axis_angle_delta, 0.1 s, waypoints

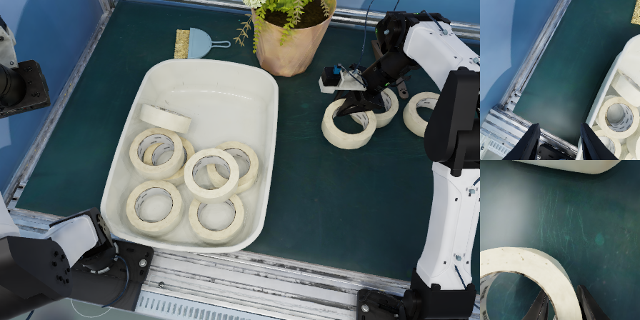R 423 -135 72, -13 48 -87, 96 28 1, 26. L 189 420 262, 43 23 -87, 49 -87 1, 42. Camera -117 -1 746, 47 9 -88, 19 -98 0

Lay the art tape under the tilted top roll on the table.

right position: -0.7 0.1 -1.3; rotation: 0.36 0.93 0.04 2.5; gripper: 0.0
left position: 0.0 0.0 0.0; rotation: 0.27 -0.65 0.71 0.2; gripper: 4.2
